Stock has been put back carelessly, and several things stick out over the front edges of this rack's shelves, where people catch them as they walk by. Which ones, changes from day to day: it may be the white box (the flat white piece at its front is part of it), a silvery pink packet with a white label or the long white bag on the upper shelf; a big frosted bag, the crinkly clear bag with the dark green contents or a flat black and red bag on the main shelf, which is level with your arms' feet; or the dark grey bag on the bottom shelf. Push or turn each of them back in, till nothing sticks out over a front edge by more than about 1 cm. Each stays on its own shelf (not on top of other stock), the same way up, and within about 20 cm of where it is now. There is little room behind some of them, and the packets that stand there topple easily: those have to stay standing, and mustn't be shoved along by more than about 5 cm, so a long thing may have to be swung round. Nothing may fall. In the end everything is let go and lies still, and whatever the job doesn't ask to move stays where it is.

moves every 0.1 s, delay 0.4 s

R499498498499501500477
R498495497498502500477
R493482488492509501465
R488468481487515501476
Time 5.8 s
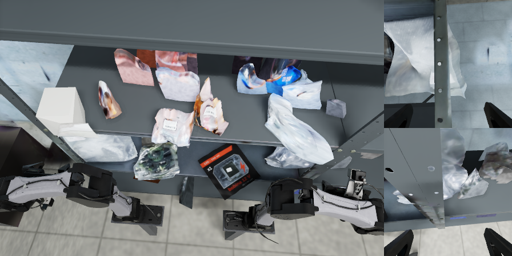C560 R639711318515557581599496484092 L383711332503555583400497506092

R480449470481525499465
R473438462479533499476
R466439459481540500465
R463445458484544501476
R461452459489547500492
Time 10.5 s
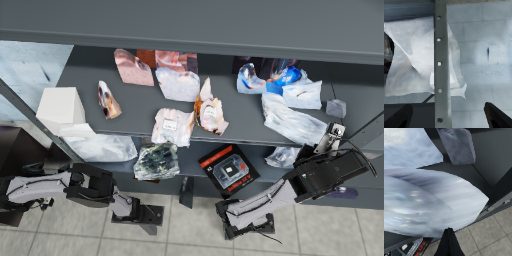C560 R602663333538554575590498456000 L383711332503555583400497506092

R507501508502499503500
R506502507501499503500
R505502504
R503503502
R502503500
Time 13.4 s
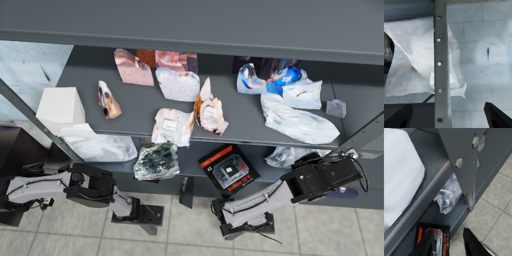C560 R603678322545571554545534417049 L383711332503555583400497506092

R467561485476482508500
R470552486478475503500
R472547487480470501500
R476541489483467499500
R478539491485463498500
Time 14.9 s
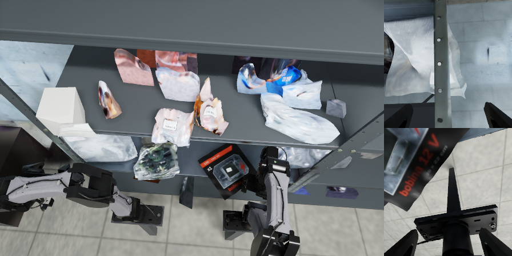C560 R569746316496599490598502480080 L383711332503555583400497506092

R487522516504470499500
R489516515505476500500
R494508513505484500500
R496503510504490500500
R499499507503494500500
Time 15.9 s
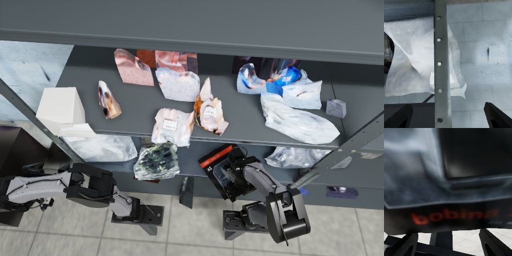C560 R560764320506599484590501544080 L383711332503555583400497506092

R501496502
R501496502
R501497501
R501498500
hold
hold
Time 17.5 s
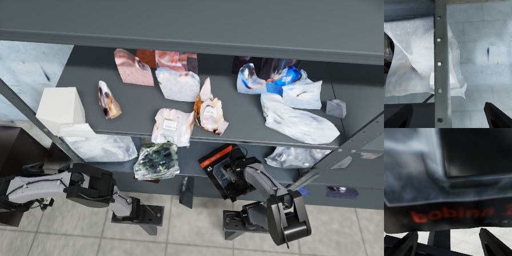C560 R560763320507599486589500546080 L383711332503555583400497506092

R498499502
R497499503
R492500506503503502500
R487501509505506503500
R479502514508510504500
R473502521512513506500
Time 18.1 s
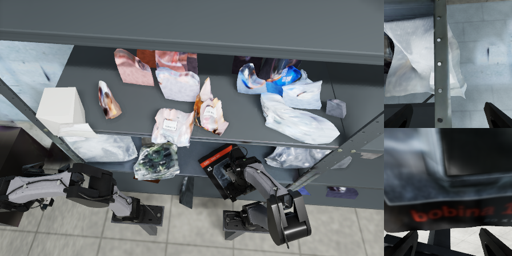C560 R560763320507599487589500546080 L383711332503555583400497506092

R468501528516516508500
R465500534518519510500
R462499538521521511500
R460498542523522511500
R459497545525523511500
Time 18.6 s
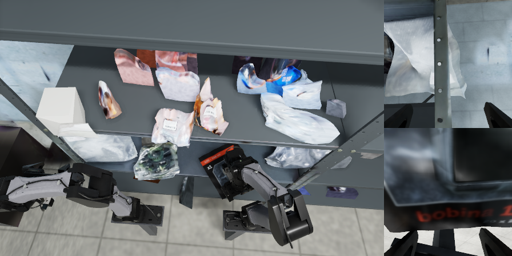C560 R556763321507599490591497541080 L383711332503555583400497506092

R459496548527524512500
R461495549528524512500
R463494549528524512500
R472495541524521509500
R479496536520519508500
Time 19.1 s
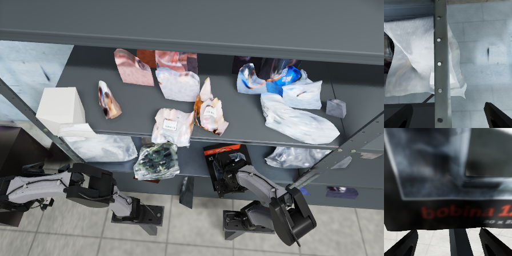C560 R549763326506600505598493520080 L383711332503555583400497506092

R484497529516515506500
R487498525513511506500
R488498522511507505500
R489498519509505505500
R490499517508504504500
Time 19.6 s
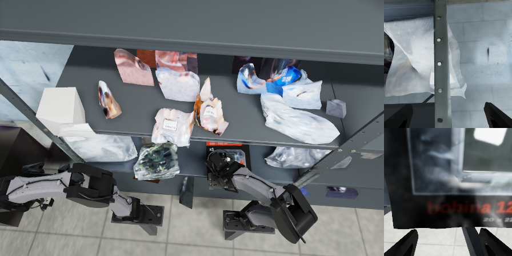C560 R542762335504597524600496499080 L383711332503555583400497506092

R491499516508503504500
R491499515507503503500
R492499515507502503500
R492499513506501503500
R493498511505500503500
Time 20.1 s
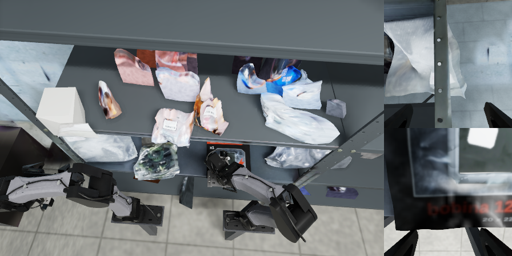C560 R541762337504596527600497495080 L383711332503555583400497506092

R494498507504500503500
R495499504502499503500
R497500501
R499501498
R501502494497498500500
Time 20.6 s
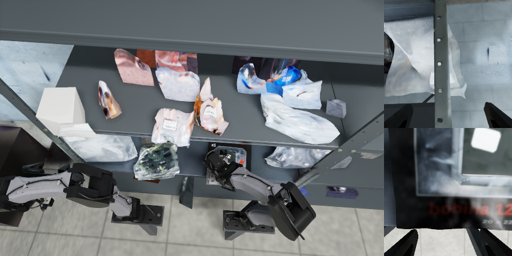C560 R540762340504594533600499492080 L383711332503555583400497506092

R502503492496498499500
R503503492496499499500
R503503492496499499500
R503503492496499499500
R503503492496499499500
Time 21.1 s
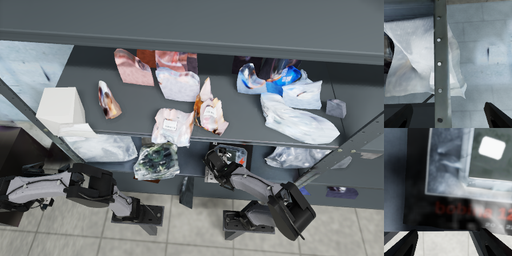C560 R538761342501593536600501492080 L383711332503555583400497506092

R503503493497500499500
R503503494497500499500
R503502495
R504502495
R503502495
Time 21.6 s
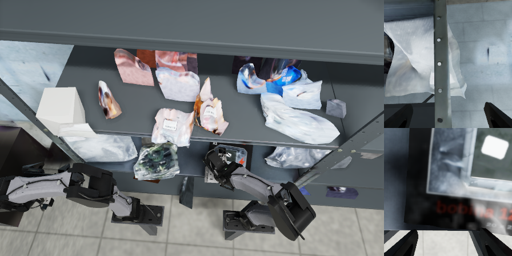C560 R538761342501593536600502493080 L383711332503555583400497506092

R503502496
R503501497
R503501498
R502501498
R502501499
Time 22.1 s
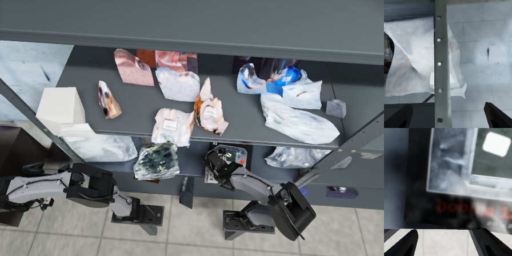C560 R538761341500594534600502494080 L383711332503555583400497506092

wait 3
R502500502502501499500
R502500504503502498500
R503500507503502498500
R505500509504502498500
R505500509504502498500
R503500509504502498500
R503499509504502498500
R503499509504502498500
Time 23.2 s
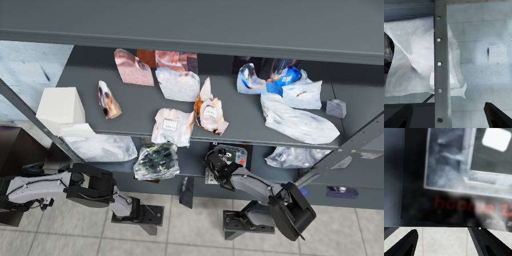C560 R539762341501594533600501494080 L383711332503555583400497506092

R503499509504502498500
R503499509504502498500
R503499509504502498500
R503500508503501498500
R503500507503501498500
R502499506
R501499505
R499499504
R498499502
R498499502
R497499501
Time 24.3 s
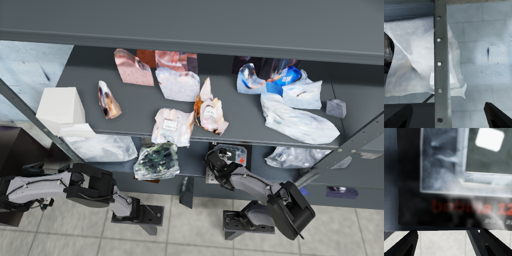C560 R540762342504594535600499492080 L383711332503555583400497506092

R497499501
R497499501
R497499501
R497499501
R497499501
R497499501
R497499499499499502500
R496499496498498502500
R498499488492491502500
R500499480486485501500
R493488471482475498500
R485475465480467494500
R472455463486462487494
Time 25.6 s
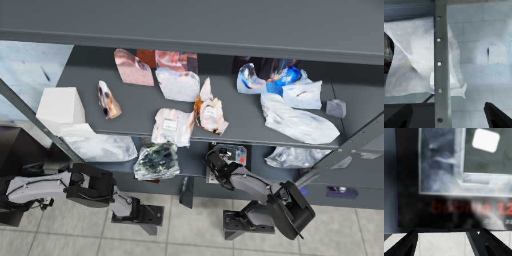C560 R541762342504594535600498494080 L383711332503555583400497506092

R463442465493460482494
R462434466503463478490
R470432471511469475493
R477430475520476476490
R480427481526481479494
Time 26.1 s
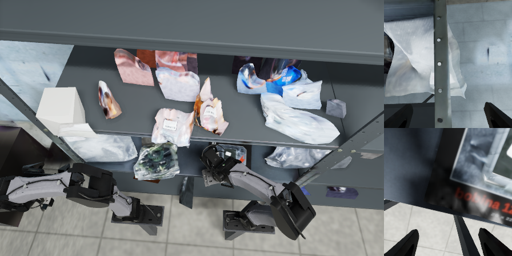C560 R532753338499596527596493527076 L383711332503555583400497506092

R482425485532487485491
R482422489535492491494
R483418493535499502500
R484415497535505512500
R489417502530511522500
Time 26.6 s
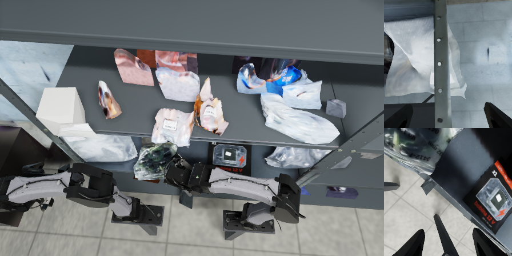C560 R506723328499586552570464561060 L383711332503555583400497506092

R491420504526514528500
R494426507522516532500
R494429507519516535500
R497436507517515534500
R499441506515514533500
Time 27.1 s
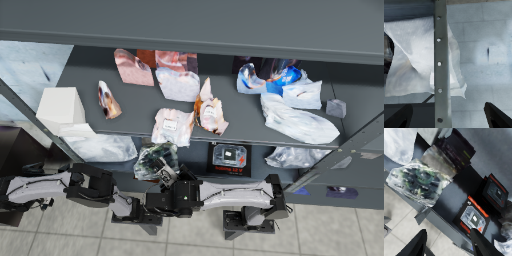C560 R494696325488561578577456546057 L383711332503555583400497506092

R502453505513511526500
R504462504510509521500
R506475501508506512500
R506482500505503507500
R506490498504501502500
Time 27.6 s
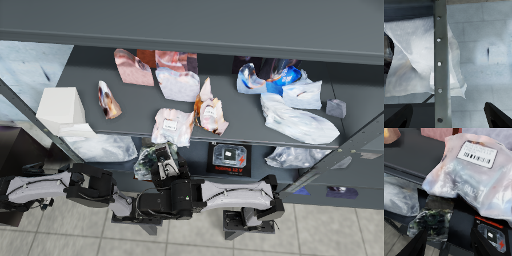C560 R488673328482535592597489523057 L383711332503555583400497506092

R506493498
R506494497
R506494497
R506495497
R506495497
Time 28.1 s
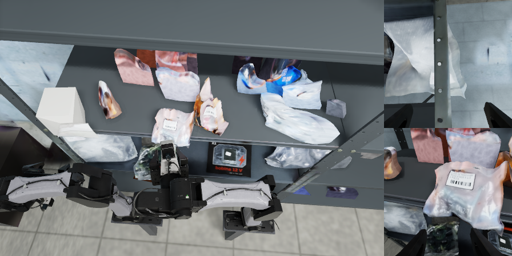C560 R488666329484525595599503516057 L383711332503555583400497506092

R506495497
R506496498
R505496500
R504496500
R503497500
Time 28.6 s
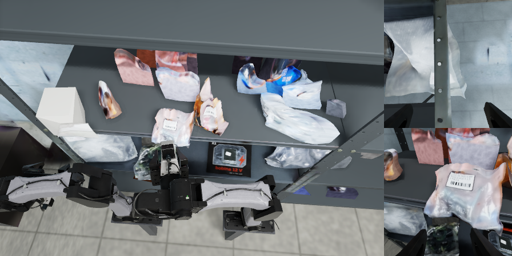C560 R488665329484524596599503516057 L383711332503555583400497506092

R502498500
hold
hold
hold
R500499502
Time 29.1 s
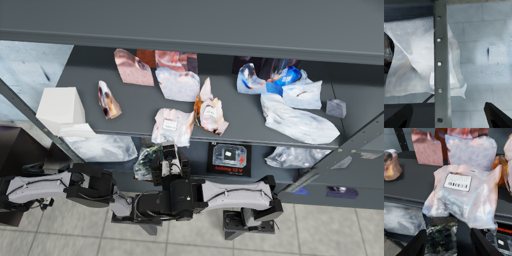C560 R489664328484524596599501516057 L383711332503555583400497506092

R501499503500501500500
R501498510500503501500
R501498518500506501500
R500498527500508501500
R500498535500510501500
R496501536500509501500
R493502535500508501500
R492503531499507502500
R492505526499505501500
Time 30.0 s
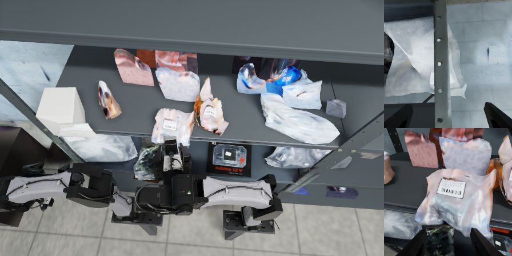C560 R491663333489524597599501511057 L383711332503555583400497506092

R490507518498503501500
R489508513
R489510509
R489510507
R489511506
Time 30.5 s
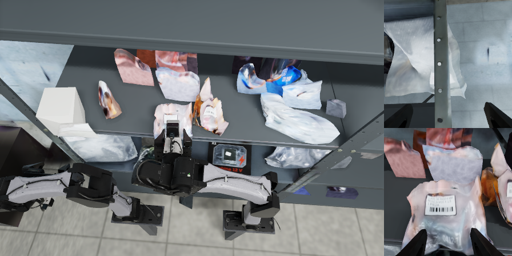C560 R493661345500522598600502500057 L383711332503555583400497506092

R489511506
R489511506
R490511505
R491511503
R491511501
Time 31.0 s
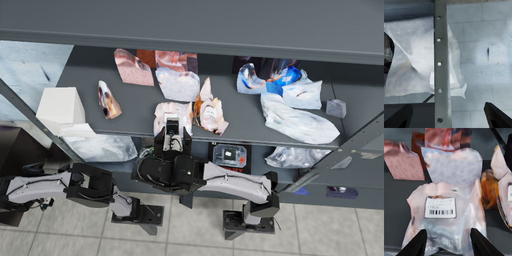C560 R493661345500521598600502499057 L383711332503555583400497506092

R492511500498499498500
R493510500498499498500
R494510499498499498500
R495509499498499498500
R495509499497498499500
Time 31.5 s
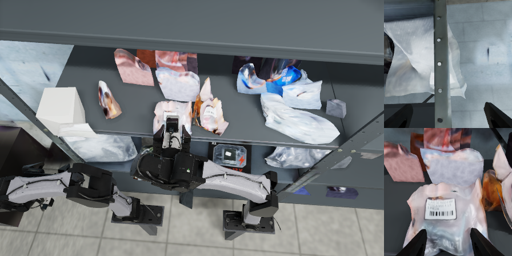C560 R493661347501521598600504498057 L383711332503555583400497506092

R495508499497498499500
R495508499497498499500
R495508499497498499500
R495508499497498499500
R495508499497498499500
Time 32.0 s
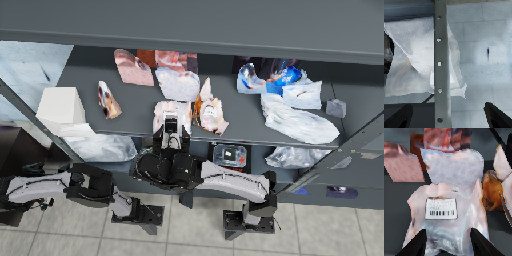C560 R492661347502520598600503497057 L383711332503555583400497506092

R496508499497498499500
R496508499496498499500
R496508498496498499500
R496508498496498499500
R496508498496498499500
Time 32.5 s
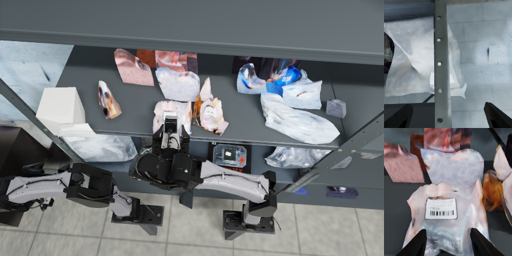C560 R492661347502520598600503497057 L383711332503555583400497506092

R496508501496498499500
R496508504496498499500
R496509506496498499500
R497509507496498499500
R498509505495497499500
R499509504495497499500
R499509503495497498500
R500509502495497498500
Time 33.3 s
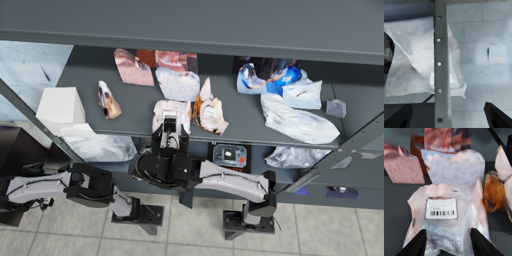C560 R491661348503519598600503497057 L383711332503555583400497506092

R500509502495497498500
R500509501495497498500
R500509501494497498500
R500509501494497498500
R500509501494497498500
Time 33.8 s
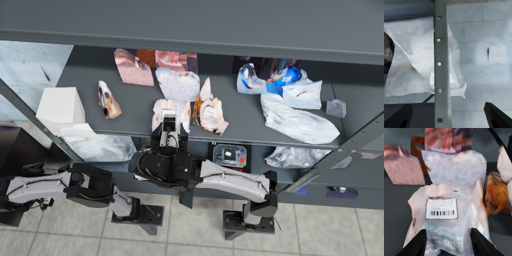C560 R491661349503518598600504497057 L383711332503555583400497506092

R500509501494497498500
R500509501494497498500
R500509501494497498500
R500508501494497498500
R500507500494497498500
R500506498494497498500
R500504491494497498500
R500502484495498498500
R492509465491494504500
R487515448487489510500
R488541448479489508505
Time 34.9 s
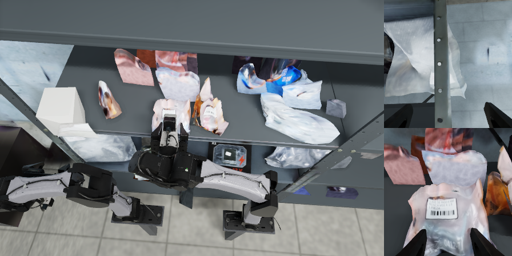C560 R491661349502519598600504497057 L383711332503555583400497506092

R500553461476493505505
R508565477474497501508
R509570484474498499506
R506563487474500504509
R502557490475501508506
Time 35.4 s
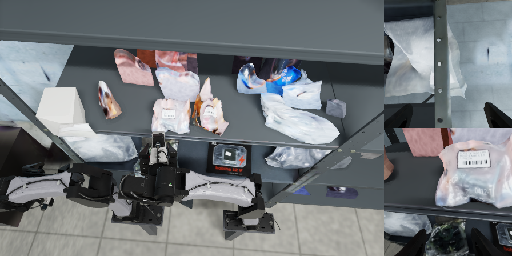C560 R480677334488540591599509509061 L383711332503555583400497506092

R496556493476502510509
R490558494477502511506
R483558496478503513500
R477560497480503513500
R472559497482502512500
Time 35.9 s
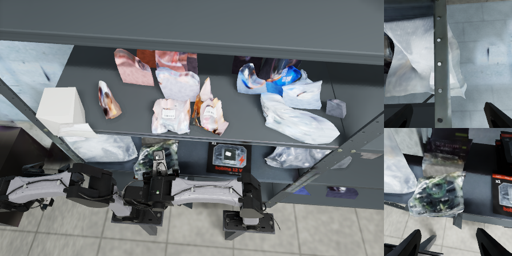C560 R482717328497572569600498507075 L383711332503555583400497506092

R471560498484501511500
R473543499489500511500
R476528501493500511500
R478507502497500511500
R483497503500500509500
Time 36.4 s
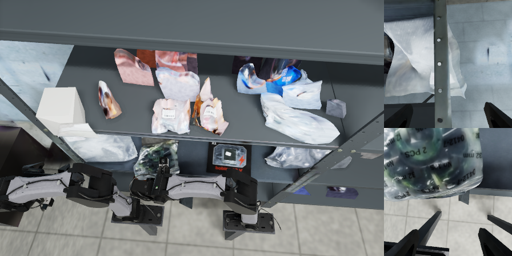C560 R479750327496590544600504500077 L383711332503555583400497506092

R488489505503500506500
R493488506504500504500
R495487506505500502500
R497487506505500502500
R498487507505500501500
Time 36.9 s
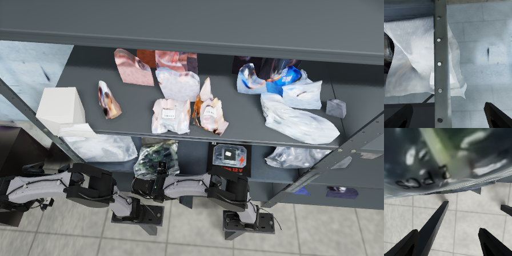C560 R474761325488593534599513499077 L383711332503555583400497506092

R498487507505500501500
R498487506505500501500
R498487506505500501500
R498488506504500502500
R496488504503500502500
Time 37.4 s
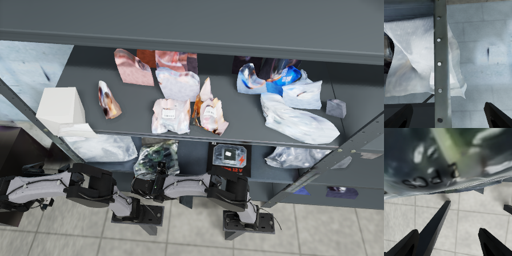C560 R473761325487593533599514499077 L383711332503555583400497506092

R496489502502500503500
R496489501501500503500
R497491500
R498494500
R499497499
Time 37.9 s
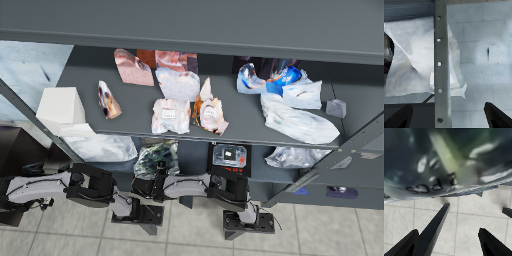C560 R474760327488592537599513500077 L383711332503555583400497506092

hold
hold
hold
R500501501
R500501502501500499500
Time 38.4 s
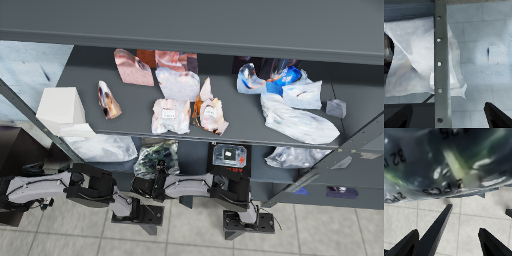C560 R472757327485591538599516500078 L383711332503555583400497506092

R500500509503499499500
R499500517506498499500
R499499527507499500500
R498499534507500501500
R495499538507500503500
R493500537506500505500
R492501531505499505500
R493501529505500505500
R496502524504501504500
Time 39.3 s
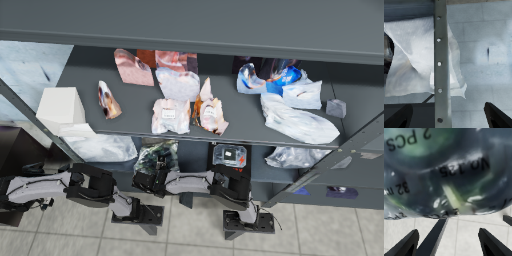C560 R474756334487590542599514501077 L383711332503555583400497506092

R496503521503502504500
R496504517503502504500
R496504515503503504500
R496504515503503504500
R496504515503503504500
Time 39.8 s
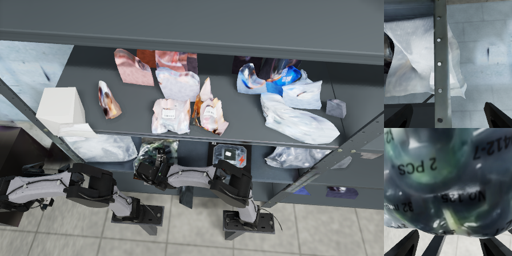C560 R473755341483588544599516505078 L383711332503555583400497506092

R496504514503503504500
R497504513503503503500
R498505509502502502500
R499505505
R500505503
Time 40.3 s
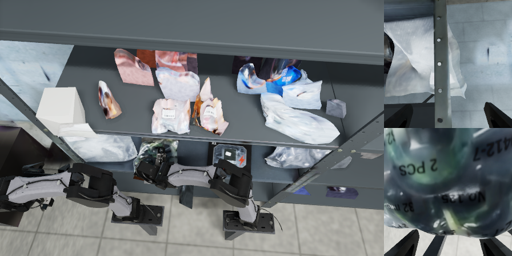C560 R472755343482588545598518504078 L383711332503555583400497506092

R500505502
R500505502
R500505502
R500505502
R501505500
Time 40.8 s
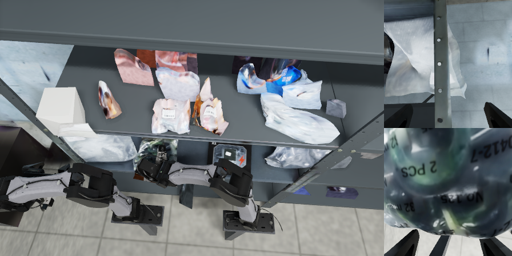C560 R472755345481586547598520503078 L383711332503555583400497506092

R501505499
R501505499
R502505499
R502505499
R502505499
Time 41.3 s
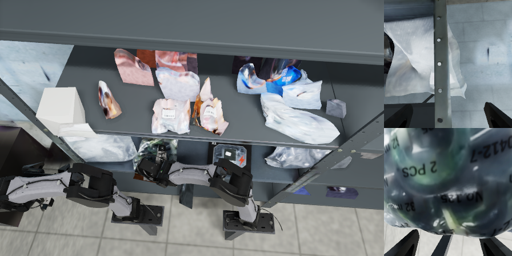C560 R471755345480586547598521503078 L383711332503555583400497506092

R502505501
R502505504
R502505506
R502505508
R502505507
R502505505
R503505503
R503504502
R503504502
R503504502
R503504501
